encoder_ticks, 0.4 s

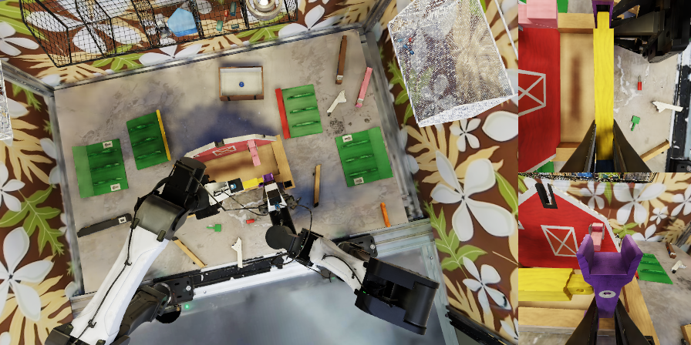R joints 57 86 18 48 51 14, 279 -106 116, 97 8 -24, 9 -99 5, 18. L joints -37 97 81 -56 19 45, 271 35 154, 4 -43 -90, -100 -9 0, 20. Camera 248 -70 867, 8 -2 -100, -21 -98 0
2694,3032,2248,2593,2625,2212,18,1631,3156,2967,1413,2264,2561,20

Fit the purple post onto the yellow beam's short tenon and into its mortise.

2703,3046,2255,2589,2635,2219,0,1631,3156,2967,1413,2264,2561,0
